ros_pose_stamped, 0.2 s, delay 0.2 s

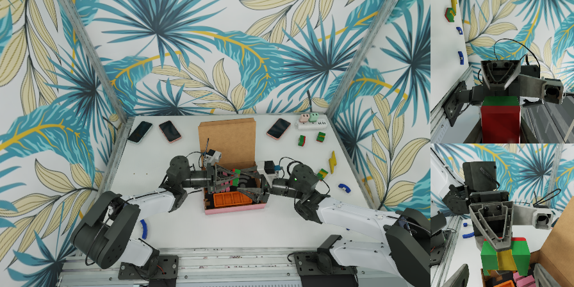R 215 -23 229, 24 97 -3, 97 -24 -2, 65. L 222 6 230, -1 -100 0, 1 0 100, 32. Camera -128 65 859, 62 0 -78, -2 -100 -2
right_pose: {position: {x: 0.2152, y: -0.0227, z: 0.2287}, orientation: {x: -0.567, y: -0.437, z: -0.545, w: 0.435}}
right_gripper: {position: 0.0655}
left_pose: {position: {x: 0.2222, y: 0.0060, z: 0.2304}, orientation: {x: 0.706, y: 0.000, z: -0.004, w: 0.708}}
left_gripper: {position: 0.0317}

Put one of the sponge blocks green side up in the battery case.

right_pose: {position: {x: 0.2233, y: -0.0115, z: 0.2314}, orientation: {x: -0.566, y: -0.432, z: -0.557, w: 0.427}}
right_gripper: {position: 0.0656}
left_pose: {position: {x: 0.2222, y: 0.0060, z: 0.2304}, orientation: {x: 0.706, y: 0.000, z: -0.003, w: 0.708}}
left_gripper: {position: 0.0212}
